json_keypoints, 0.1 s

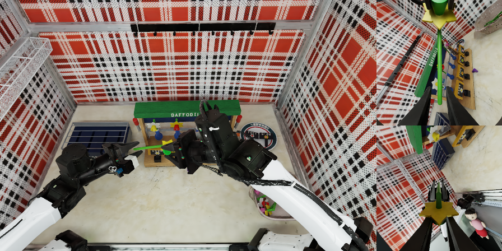R 207 -9 358, 33 81 -49, -54 -27 -80, 24. L 264 98 290, 62 -77 -16, -52 -25 -81, 29. Camera -130 -72 877, 64 1 -77, 0 -100 -1
{"right": {"points": [168.0, -106.0, 416.8, 219.2, -3.3, 375.3, 195.4, -15.1, 340.3]}, "left": {"points": [190.0, 190.4, 308.5, 251.5, 91.9, 269.6, 277.1, 104.4, 309.5]}}

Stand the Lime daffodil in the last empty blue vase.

{"right": {"points": [168.0, -106.0, 416.8, 212.7, -6.5, 365.7, 201.9, -11.9, 349.8]}, "left": {"points": [190.8, 190.2, 307.0, 252.3, 91.6, 268.1, 278.2, 104.3, 308.9]}}
